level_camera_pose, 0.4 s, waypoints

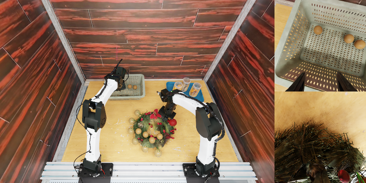R 181 825 421, -15 97 -18, 79 1 -61, 0. L -156 734 647, -17 84 52, 96 2 29, 56. Camera 892, -1 77 64, 100 1 0
R545706355485597482579501439000 L461683412483584552596502529056

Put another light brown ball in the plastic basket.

R546714356488598481580498440001 L480683374484593532589500546056
